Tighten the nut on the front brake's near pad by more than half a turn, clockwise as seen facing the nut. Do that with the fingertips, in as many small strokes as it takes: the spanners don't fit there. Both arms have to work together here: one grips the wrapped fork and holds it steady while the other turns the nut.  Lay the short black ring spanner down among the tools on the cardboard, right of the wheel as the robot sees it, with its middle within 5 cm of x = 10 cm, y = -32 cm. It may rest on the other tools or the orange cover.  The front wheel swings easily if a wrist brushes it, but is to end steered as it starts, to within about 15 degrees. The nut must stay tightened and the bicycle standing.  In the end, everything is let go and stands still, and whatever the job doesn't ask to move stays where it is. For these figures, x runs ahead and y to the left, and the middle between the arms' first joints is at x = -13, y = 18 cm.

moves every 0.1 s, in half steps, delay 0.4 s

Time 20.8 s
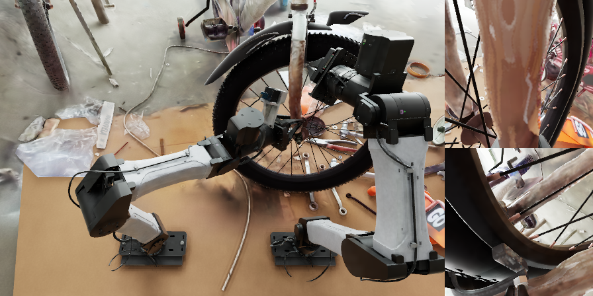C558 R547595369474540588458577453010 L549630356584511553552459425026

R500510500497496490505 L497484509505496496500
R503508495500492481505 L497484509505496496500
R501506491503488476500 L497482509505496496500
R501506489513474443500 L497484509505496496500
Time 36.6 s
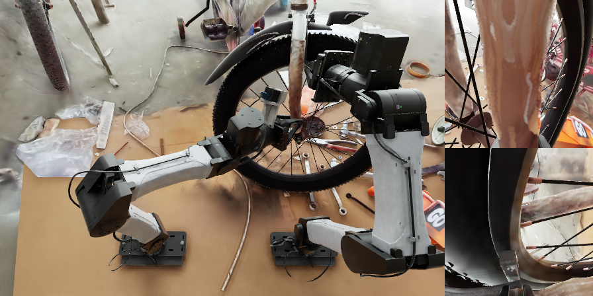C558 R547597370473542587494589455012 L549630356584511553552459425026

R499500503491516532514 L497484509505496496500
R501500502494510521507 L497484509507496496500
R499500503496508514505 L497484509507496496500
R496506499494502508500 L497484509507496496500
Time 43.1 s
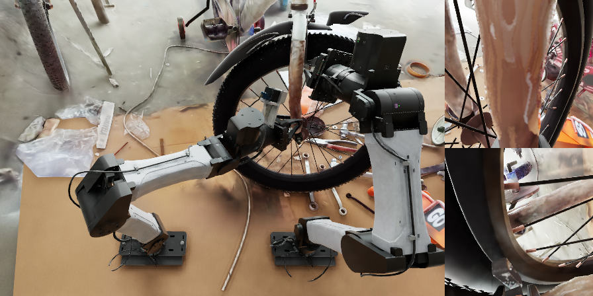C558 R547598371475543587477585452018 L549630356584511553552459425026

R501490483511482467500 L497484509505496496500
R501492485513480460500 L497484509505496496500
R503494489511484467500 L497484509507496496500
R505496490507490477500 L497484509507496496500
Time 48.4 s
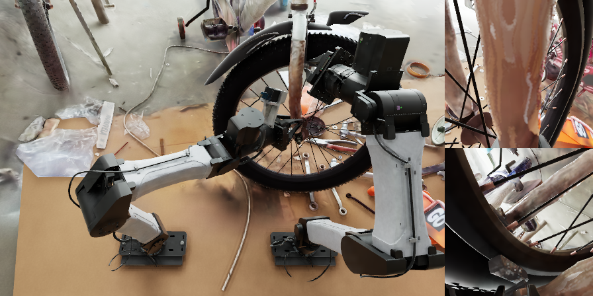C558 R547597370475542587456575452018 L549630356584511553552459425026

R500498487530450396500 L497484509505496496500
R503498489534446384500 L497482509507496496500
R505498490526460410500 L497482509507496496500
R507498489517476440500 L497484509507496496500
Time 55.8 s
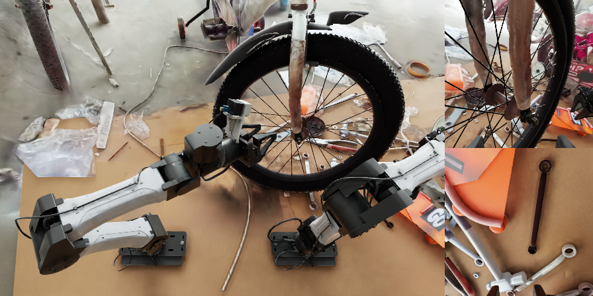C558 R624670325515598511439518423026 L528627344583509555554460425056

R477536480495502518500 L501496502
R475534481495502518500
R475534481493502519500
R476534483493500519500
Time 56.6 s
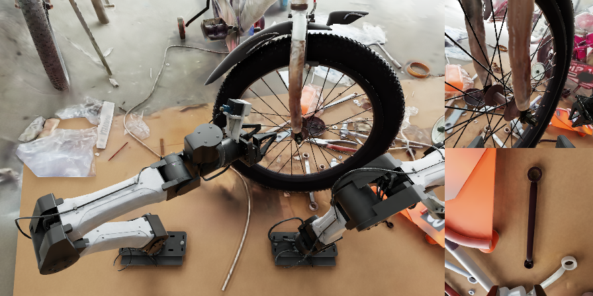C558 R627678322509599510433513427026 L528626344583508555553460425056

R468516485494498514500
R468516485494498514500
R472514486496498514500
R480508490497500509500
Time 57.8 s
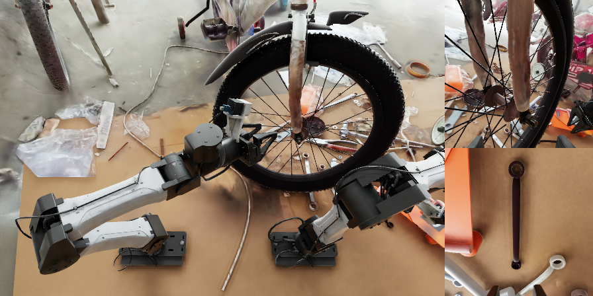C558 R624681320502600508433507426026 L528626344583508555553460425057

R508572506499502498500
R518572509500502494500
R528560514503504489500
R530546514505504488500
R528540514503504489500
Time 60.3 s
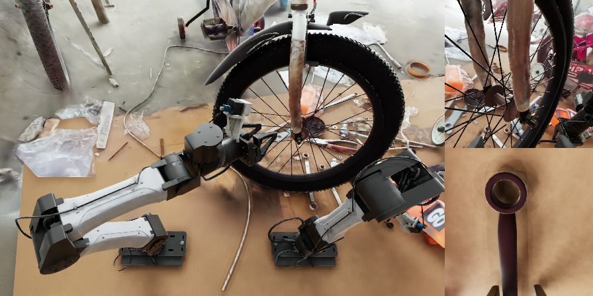C558 R624707321502600508432507427026 L528626344583508555553460425057

hold
R500506500498500501496
R500512500
R499510498498500501475
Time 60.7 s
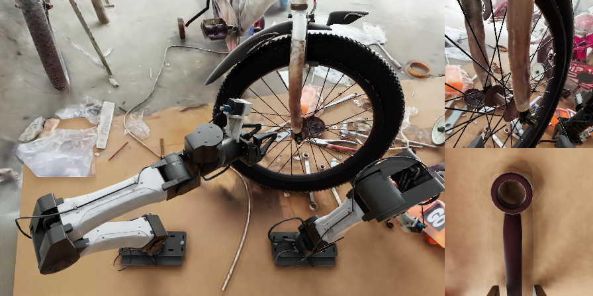C558 R625707321502600508431508428026 L528626344583508555553460425057

R499508498500500500477
R499508498500500500492
R500508500500498500492
R500508500500498500492
R498468494
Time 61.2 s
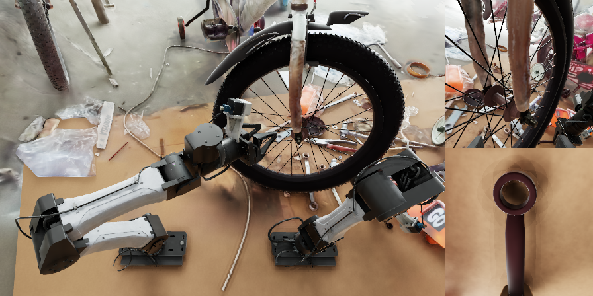C558 R624707321501600507431506428010 L528626344583508555553460425057

R498428488
R503404497501492497491
R511386509503486495491
R510410520503472497491
R501440523503460501491
R495466531503448503491
R498478539503442503491
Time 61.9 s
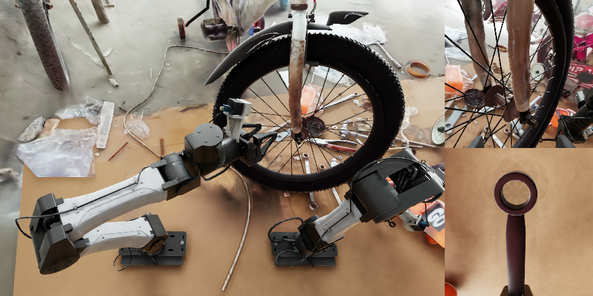C558 R625701321502600508432507427010 L528626344583508555553460425057

R506482546505440503491
R512480551508440499491
R514480552508440499491
R514480550508440499491
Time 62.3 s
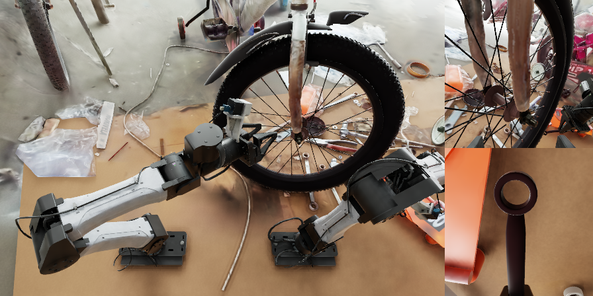C558 R627693325502600508446508416010 L528626344583508555553460425057

R513480553508440499491
R511480553510440499491
R511480553510440499491
R511480553509440501491
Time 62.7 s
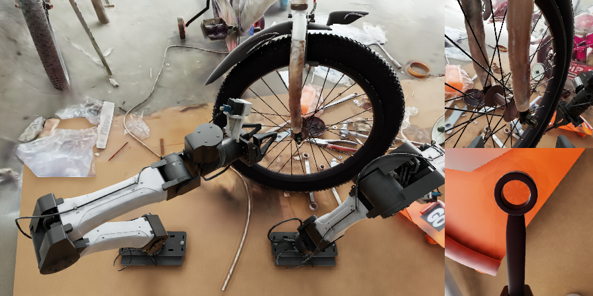C558 R629694332498600509475508404010 L528626344583508555553460425057

R508480537509456501491
R506480534509460501491
R503480530507462502491
R505480534506462500491
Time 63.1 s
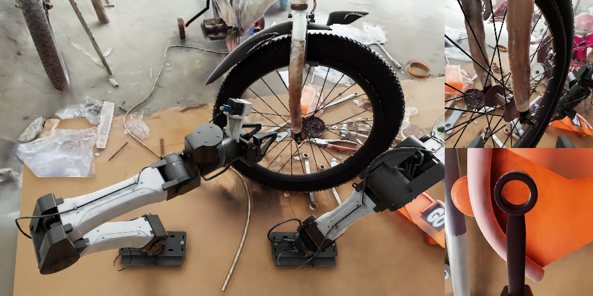C558 R631694339496599510499510401010 L528626344583508555553460425057

R503480529506470500491
R499480523507474502491
R501478523507478502491
R504480526507476502491
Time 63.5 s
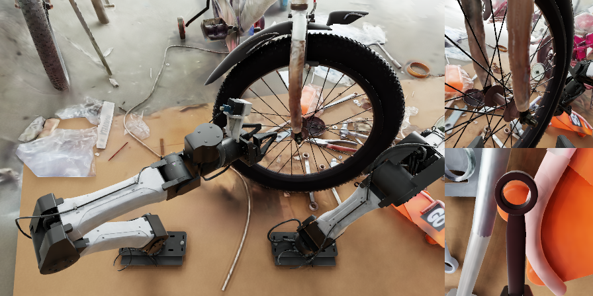C558 R632694343493599510518511402010 L528626344583508555553460425057

R502480527507474502491
R502480527507474502491
R500480521507480502491
R499480517507486502491
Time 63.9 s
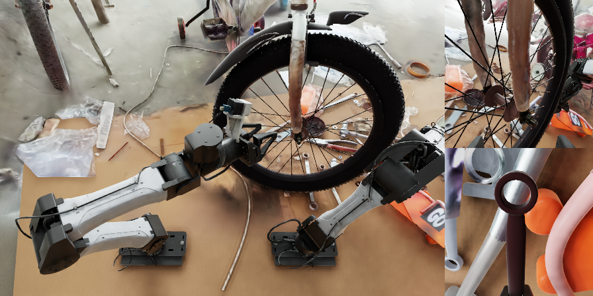C558 R633694346492599510531512406010 L528626344583508555553460425057

R497480511507492502491
R497480511507494502491
R497480511507494502491
R497480511505496503491
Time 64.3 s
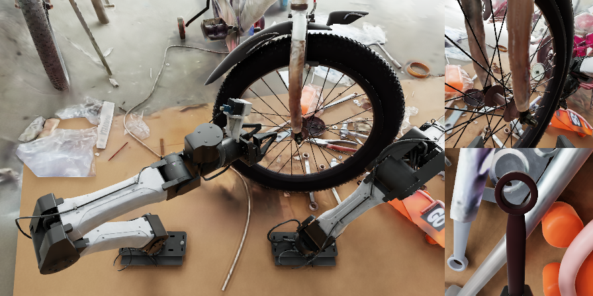C558 R634694348491599510539512409010 L528626344583508555553460425057

R499482509
R497488505
R496496501
R496498499
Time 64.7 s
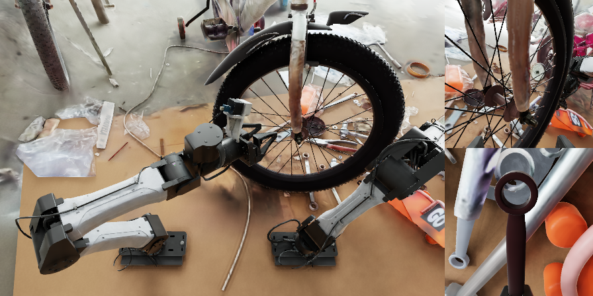C558 R634694349491599510540513410010 L528626344583508555553460425057

hold
hold
hold
hold
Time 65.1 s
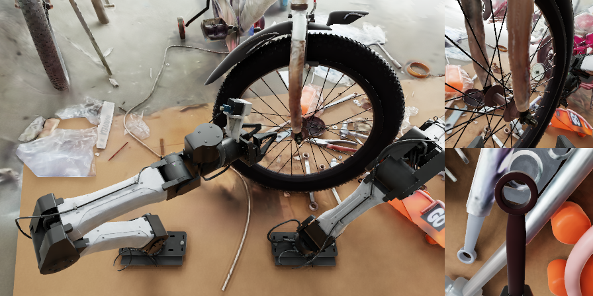C558 R633692349490599512541515410010 L528626344583508555553460425057

R503512501
R503524501
R503532501
R499534498
R499536496
R499534498
R499534498500500500491
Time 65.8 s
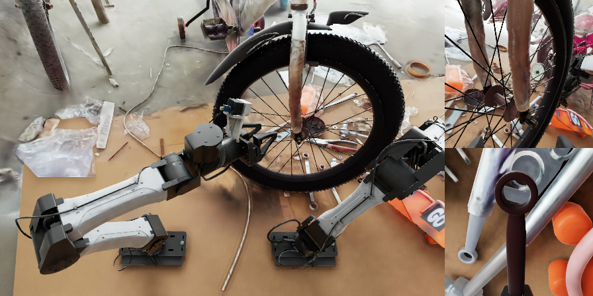C558 R634692350491599512542515410010 L528626344583508555553460425057

R497536497
R497536497
R499534496
R499526498
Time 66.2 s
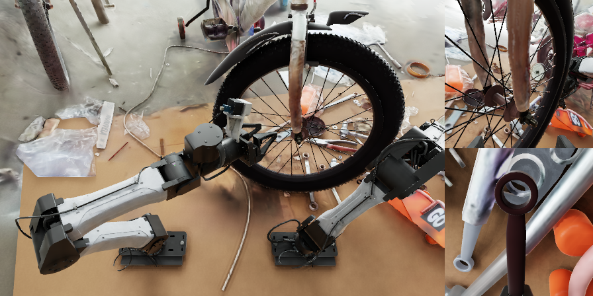C558 R634695350491599513542515410010 L528626344583508555553460425057

R499522496
R497518497
R496518495
R494518495
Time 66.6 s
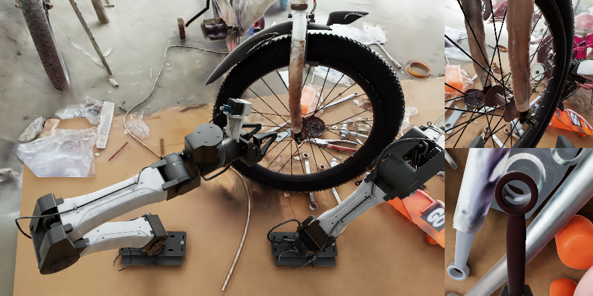C558 R634698350491599513542515410010 L528626344583508555553460425057

R494518494
R496514495
R499508498
hold
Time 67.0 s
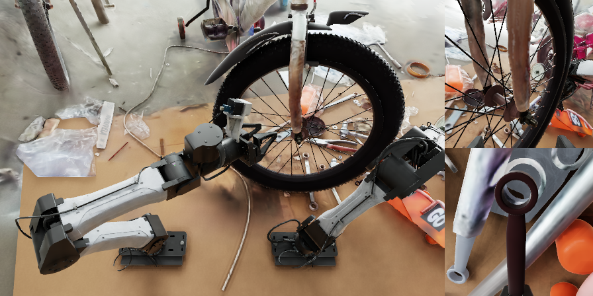C558 R634699350491599513542515410010 L528626344583508555553460425057

hold
hold
R499500498500500500515
R499500498500500500515
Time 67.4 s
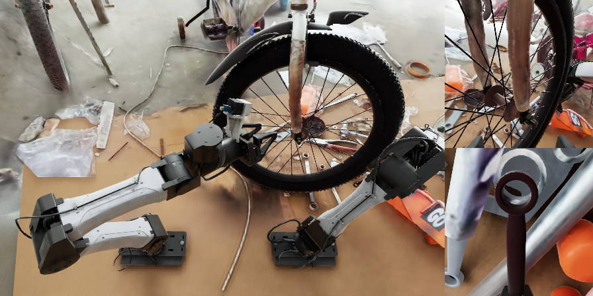C558 R634700350490599512542515410010 L528626344583508555553460425057

R499500498500500500513
hold
hold
hold
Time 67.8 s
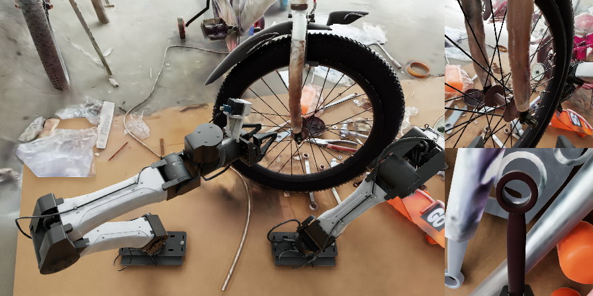C558 R634701350490599512542515410017 L528626344583508555553460425057

R503472495
R506446492
R512418486
R524394482
R534382468
R533378458
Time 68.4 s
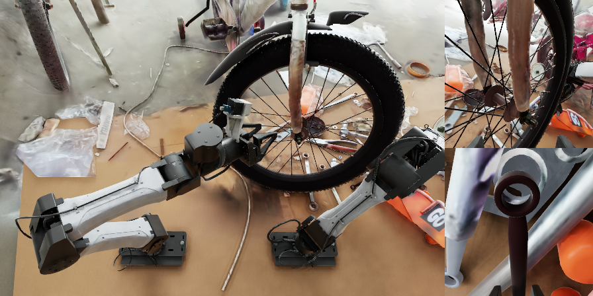C558 R633700349489599511542515411023 L528626344583508555553460425057

R516408465
R498444475
R483474485497498505500
R485480492
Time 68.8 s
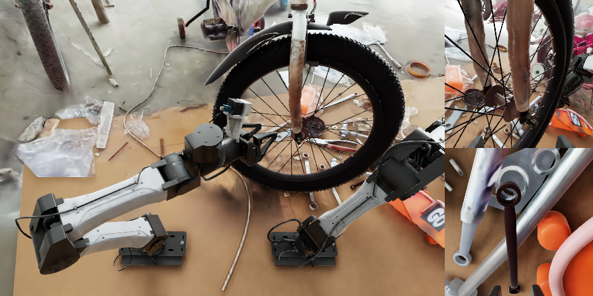C558 R639689347491599513542515410023 L528626344583508555553460425057

R492480496
R495480497
R497480499
R500482500
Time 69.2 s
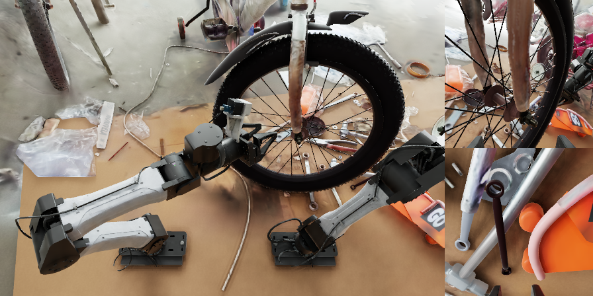C558 R640682344490599512541515410023 L528626344583508555553460425057

R503484501
R505490503
R505496503
hold
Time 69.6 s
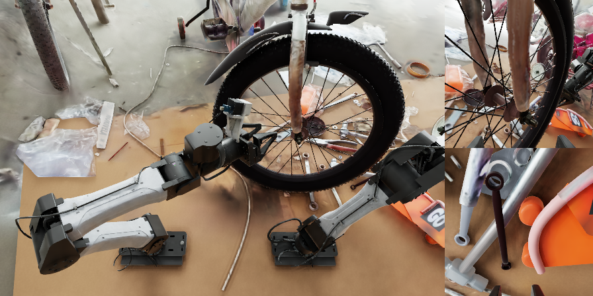C558 R639681343489599512541515410023 L528626344583508555553460425057

hold
hold
hold
hold
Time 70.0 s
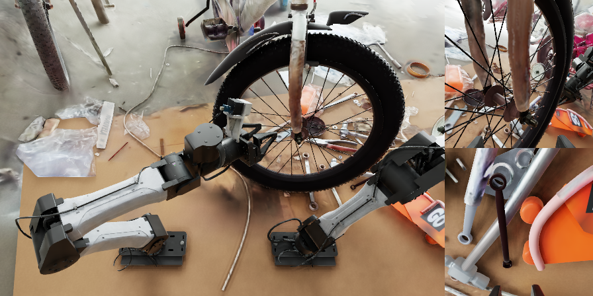C558 R640679343490599513541516410023 L528626344583508555553460425057

hold
hold
hold
hold
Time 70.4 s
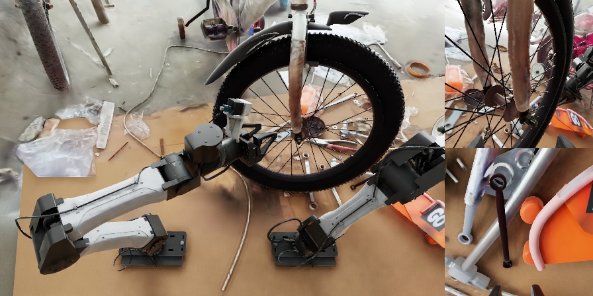C558 R640679343490599513541516410023 L528626344583508555553460425057

hold
hold
hold
hold
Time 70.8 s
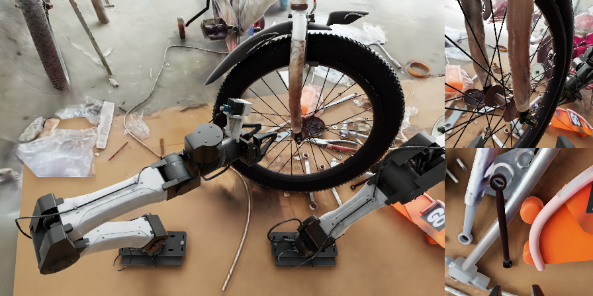C558 R640679343490599513541516410023 L528626344583508555553460425057

done
